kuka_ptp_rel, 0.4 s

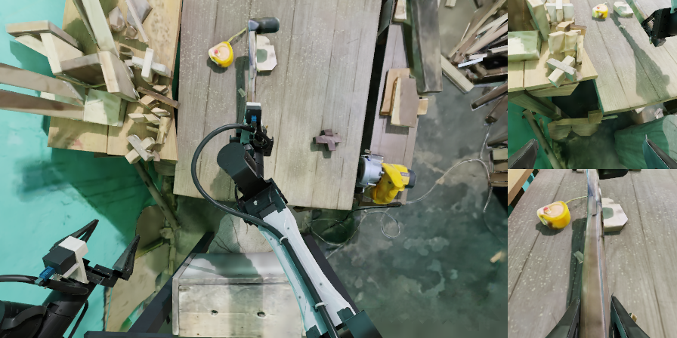R joints 33 158 112 8 27 25, 591 1 -54, 84 2 -55, -3 -100 -9, 26. L joints 8 77 25 10 23 19, 336 286 66, 74 -28 -62, -35 -94 0, 92. Camera 492 -31 500, -5 4 -100, 0 -100 -4

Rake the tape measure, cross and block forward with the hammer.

R: PTP_REL {A1 -0.77, A2 3.12, A3 5.77, A4 -1.43, A5 -2.75, A6 -2.65}
R: GRIP(0.0)
L: GRIP(91.8)
